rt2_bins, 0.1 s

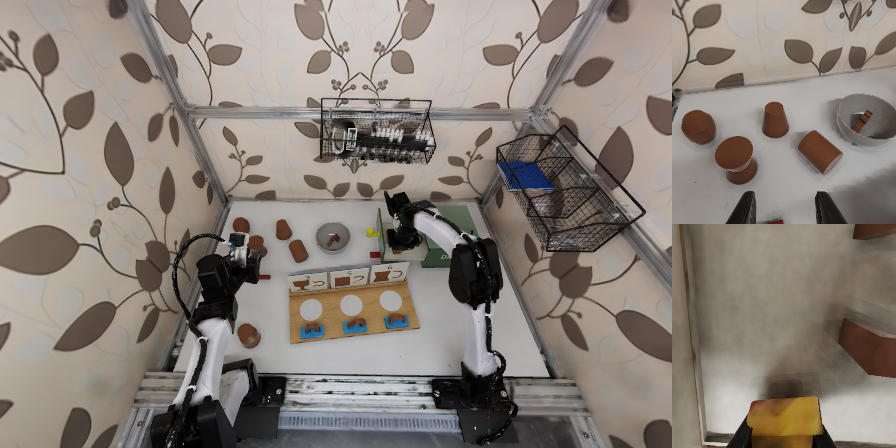R 442 -154 70, 16 2 -99, 7 -100 -1, 28. L 325 309 212, 92 -21 -34, -22 -98 0, 35. Camera -124 55 898, 63 1 -77, 1 -100 -1

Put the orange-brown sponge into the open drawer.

0 128 128 128 128 128 128 189 128 128 128 128 128 128 158
